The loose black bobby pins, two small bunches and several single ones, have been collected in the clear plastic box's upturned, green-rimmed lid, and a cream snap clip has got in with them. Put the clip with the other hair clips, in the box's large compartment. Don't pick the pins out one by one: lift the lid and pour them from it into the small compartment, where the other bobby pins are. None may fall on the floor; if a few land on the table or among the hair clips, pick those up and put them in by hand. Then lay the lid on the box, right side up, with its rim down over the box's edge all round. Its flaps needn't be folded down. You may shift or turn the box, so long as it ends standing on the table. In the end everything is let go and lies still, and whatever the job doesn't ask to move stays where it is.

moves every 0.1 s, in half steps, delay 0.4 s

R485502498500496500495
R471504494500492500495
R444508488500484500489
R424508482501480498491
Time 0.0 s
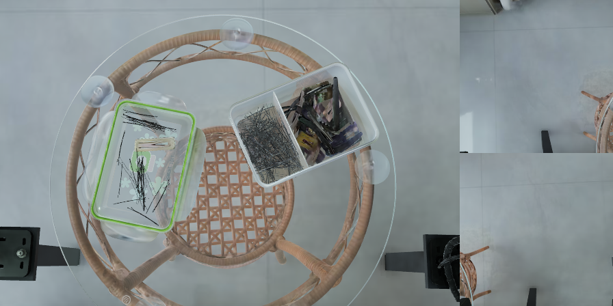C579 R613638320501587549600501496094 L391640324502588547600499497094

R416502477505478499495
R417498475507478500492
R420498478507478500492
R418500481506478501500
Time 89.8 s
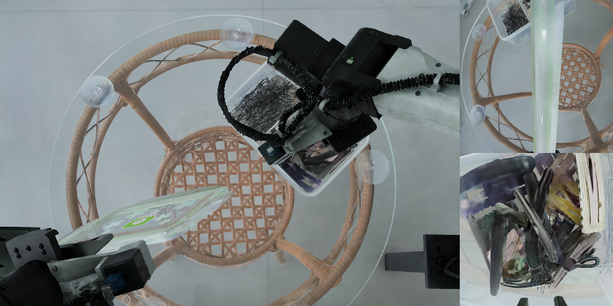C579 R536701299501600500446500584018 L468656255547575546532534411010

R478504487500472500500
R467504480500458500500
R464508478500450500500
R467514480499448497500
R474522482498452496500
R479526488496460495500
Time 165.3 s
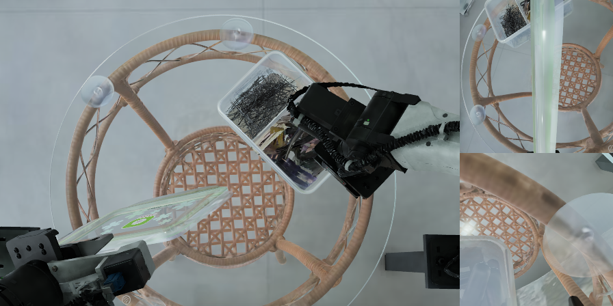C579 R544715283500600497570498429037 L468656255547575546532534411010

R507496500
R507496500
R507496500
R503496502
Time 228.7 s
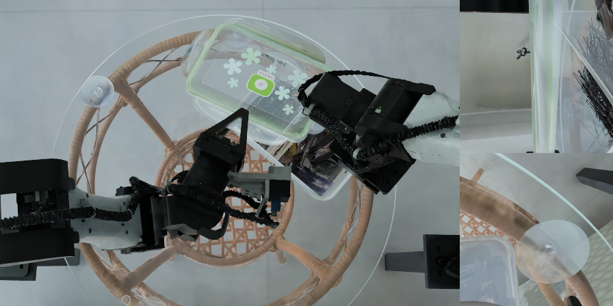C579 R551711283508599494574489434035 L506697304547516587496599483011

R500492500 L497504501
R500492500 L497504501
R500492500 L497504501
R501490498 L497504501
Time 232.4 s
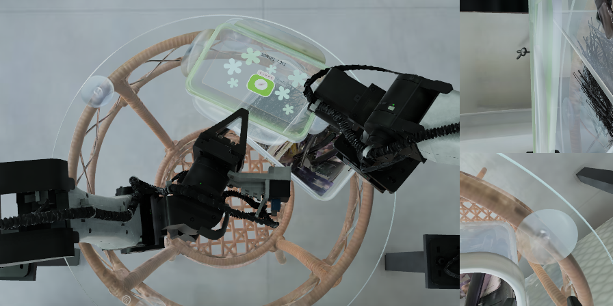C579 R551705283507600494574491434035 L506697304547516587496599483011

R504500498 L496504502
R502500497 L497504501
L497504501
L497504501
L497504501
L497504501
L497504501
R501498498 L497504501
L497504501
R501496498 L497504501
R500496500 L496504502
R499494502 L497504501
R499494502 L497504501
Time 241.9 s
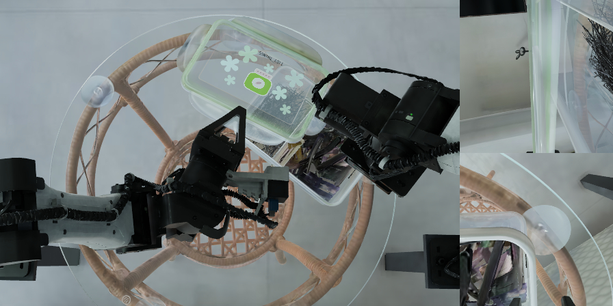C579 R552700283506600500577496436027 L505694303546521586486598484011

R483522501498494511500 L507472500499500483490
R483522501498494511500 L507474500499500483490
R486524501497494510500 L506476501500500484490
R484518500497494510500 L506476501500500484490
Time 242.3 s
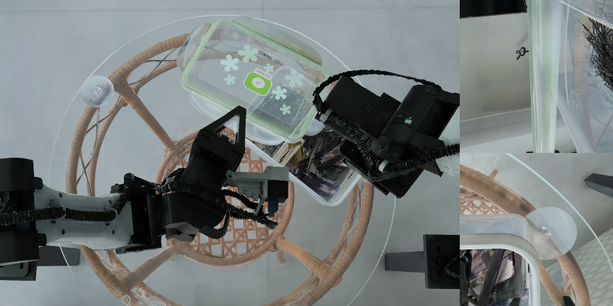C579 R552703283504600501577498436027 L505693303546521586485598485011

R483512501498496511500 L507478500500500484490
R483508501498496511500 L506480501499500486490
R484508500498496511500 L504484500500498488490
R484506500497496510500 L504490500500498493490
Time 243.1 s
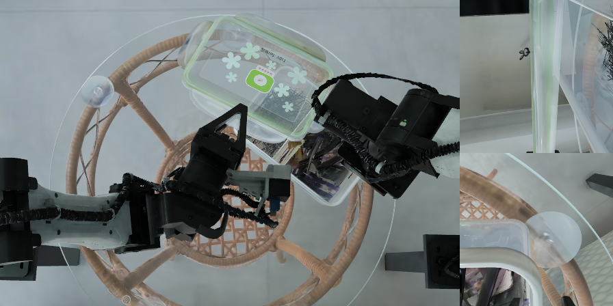C579 R552706283503600501577498437027 L506690303547518586491598485010

hold
hold
hold
hold
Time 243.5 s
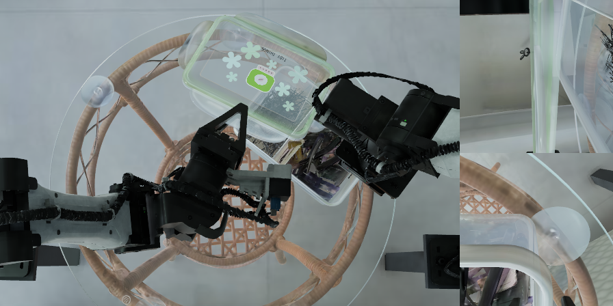C579 R550706283500600500578500438027 L506690303547518586492598484010

R504502505501500498479 L501498503500500500490
R506504509501500498479 L501498503501502498490
R509506512501500498491 L495498509
R511510513 L490498513
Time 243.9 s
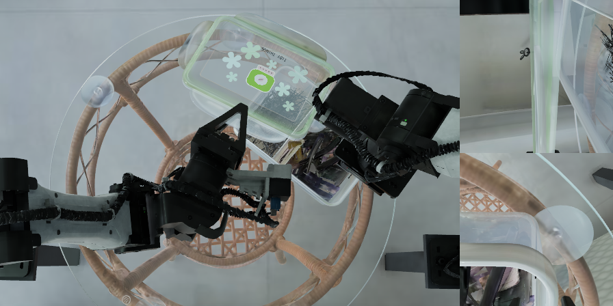C579 R550706283499600499579500438027 L506690303547518586492598484010

R508510510 L482502517
R508508507 L477506519
R502512508 L473508518500506504490
R498514511502502497500 L474506517500506504490
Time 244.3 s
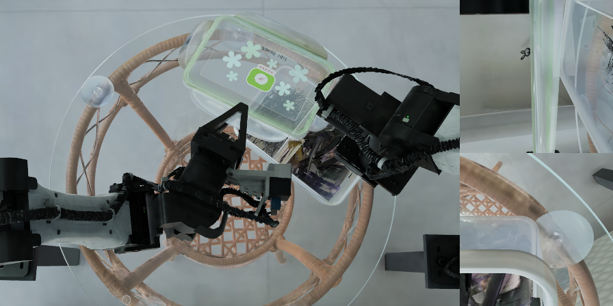C579 R550706284499600499578501438002 L506689304547517587494599485010

R491518515 L477506514501506503490
R484522518502506497500 L482506510502506504490
R478526524502506497500 L487510506501506505490
R473520526504508500500 L488510504501506505490
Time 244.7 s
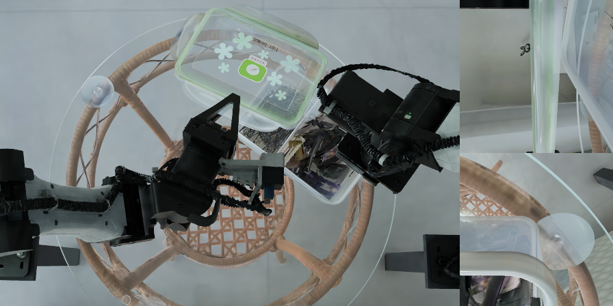C579 R550707284498600499579501438002 L503690308546517587495599484010

R469518528504508500500 L489512503501506505490
R465518530506510501500 L489514503501506505490
R465520530506512501500 L488516504501504505490
R465520530506512501500 L488518504500504507490
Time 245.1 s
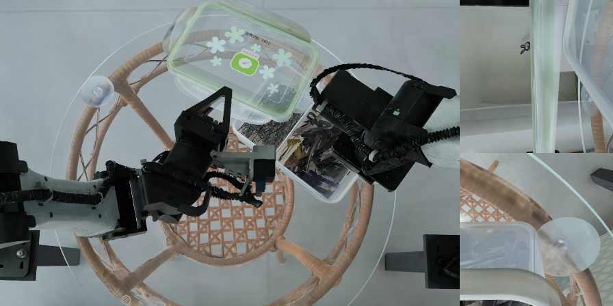C579 R550709285500600497579498438003 L500690310546516587495599484010

R465518530506512501500 L486522503500504507490
R466516529506512501500 L485526502501504510490
R472512523506510501500 L487524502501504510490
R475512522506510501500 L491524499501504510490
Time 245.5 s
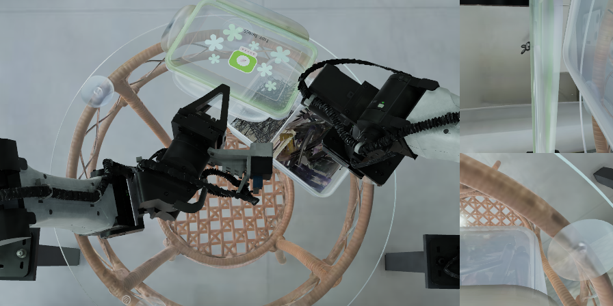C579 R547710287501600497578497437003 L500690311546516587497599484010

R475512522506510501500 L492524498500506512490
R476512521506510501500 L492526498500506512490
R476512521506510501500 L492526498500506512490
R476512521506510501500 L492524498498504511490
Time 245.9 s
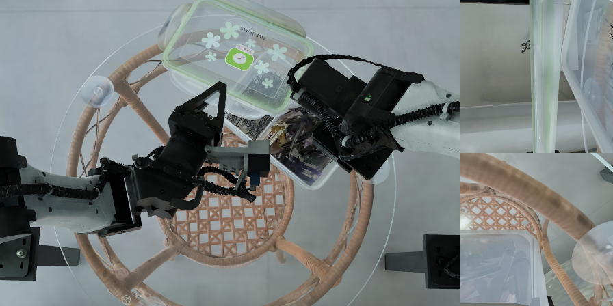C579 R543712289500600497577498436003 L498690311546515588497599484010

R477512519504510500500 L494522499499504509490
R481510516504508500500 L497516498499502506490
R485510514505508499500 L498514499
R486510512505506499500 L500510500
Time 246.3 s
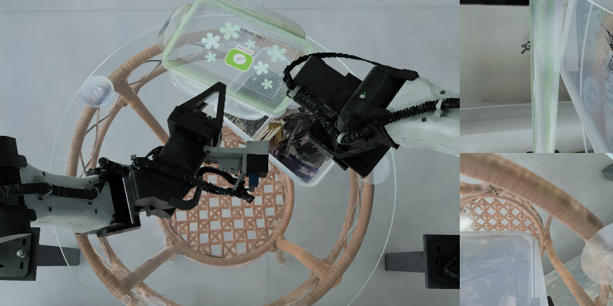C579 R542712290500600497576498435003 L498690311546516587496599484010

R486510512505506499500 L500510500
R487510513506508501500 L499508502
R487510513506508501500 L499506502
R488510512505508499500
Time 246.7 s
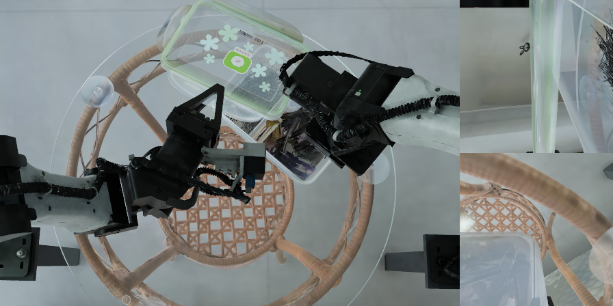C579 R541712291500600497575498434003 L498692311547517587494599484010

R488510512505506499500
R488510512505506499500
R489510514505508499500 L498502499
R487510513505508499500 L497502501500496500490
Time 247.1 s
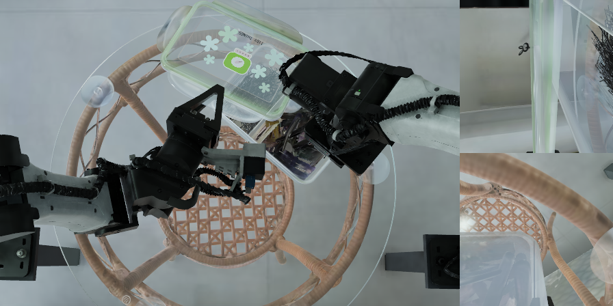C579 R541712291500600497575498434003 L497692311547517586493598484010

R487510513506508501500 L499506497
R487510513506506501500 L504510493
R490510513505506499500 L504506493
R488510512505506499500 L507502492
R490510513505506499500 L511504490
R490510513505506499500 L513504489
R491508511505506499500 L512502491
R491508511504506500500 L510502492
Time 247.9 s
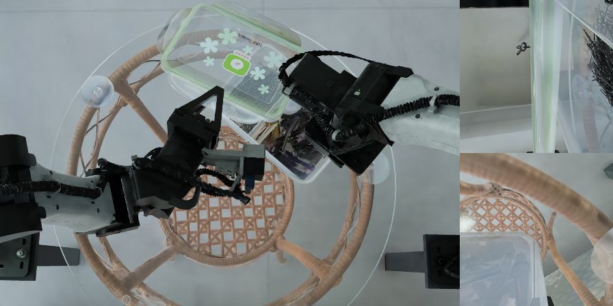C579 R541713291500600497575498434003 L497694311547518587492598484010

R491508511504506500500 L507500492
R491508511505506499500 L507500492
R491508511505506499500 L506500494
R493508512505506499500 L504500498
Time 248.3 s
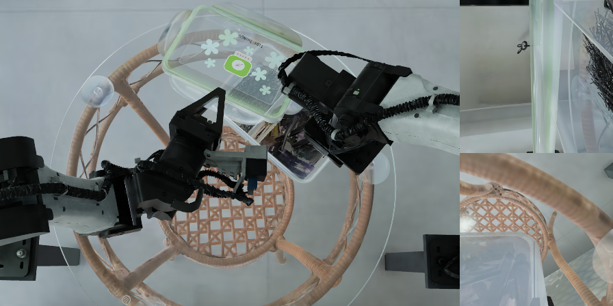C579 R541713291500600497575498433003 L498695311546517587493598484010

R493508512505506499500
R491508511505506499500
R491508511504506500500
R493508512504506500500
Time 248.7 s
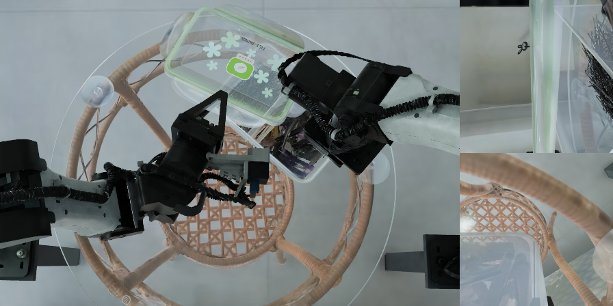C579 R541713291500600497574498433003 L499695310546517587493599484010

R493508512505506499500
R491508511505506499500 L500504500
R491508511505506499500
R493508512505506499500
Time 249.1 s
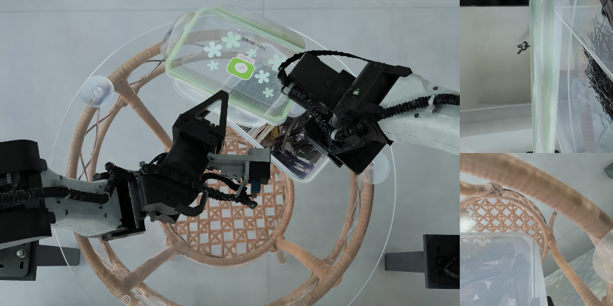C579 R541713291500600497574498433003 L499695310546517587493598484010

R493508512505506499500
R493508512505506499500 L500516500
R493508512504506500500 L499518502
R493508512505506499500 L498518499
R491508511505506499500 L497516498
R491508511505504499500 L496516500500502507490
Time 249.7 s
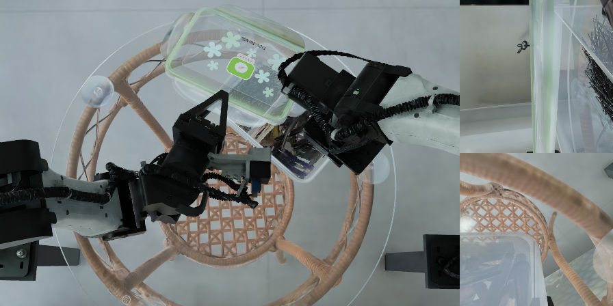C579 R541713291500600497574498433003 L499695310545517587494598484010

R493508512505506499500 L497516498500502507490
R493508512504506500500 L497518498500502507490
R493508512505506499500 L497518498500502507490
R491508511505506499500 L497518498500502507490
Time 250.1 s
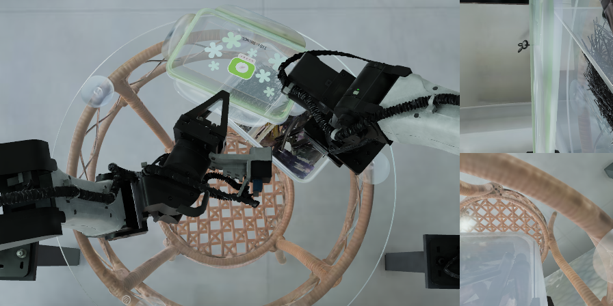C579 R541713291500600497574498433003 L499696310545516588496599484010

R491508511505504499500 L497518498499504509490
R493508512504506500500 L497520498499504509490
R493508512504506500500 L497520498499504509490
R491508511505506499500 L497522498499504509490
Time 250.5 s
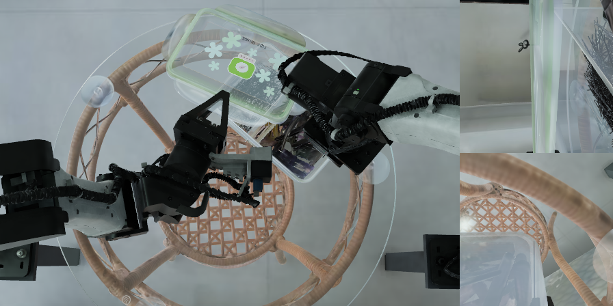C579 R541713291500600497574498433003 L499696310545515588497599484010

R492508509505504499500 L497522498499504509490
R492508509505504499500 L497522498499504509490
R493508512505506499500 L495522497498504511490
R493508512505506499500 L495522497500504512490
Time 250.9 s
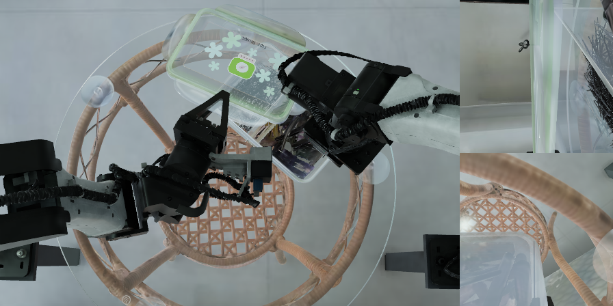C579 R541713291500600497574498433003 L499696310545515588498599484010

R493508512505506499500 L495524497500504512490
R493508512505506499500 L495524497498504511490
R493508512504506500500 L495524497498502511490
R493508512505506499500 L494524499498502511490
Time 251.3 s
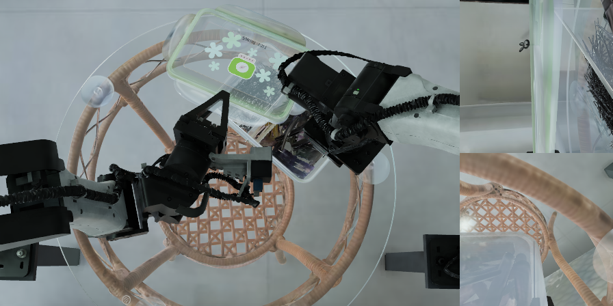C579 R541713291500600497574498433003 L500696310545515588498599484010

R491508511505506499500 L494524499498502511490
R492508509505504499500 L494524499498502511490
R493508512505506499500 L494524499498502511490
R493508512504506500500 L495524497498502511490
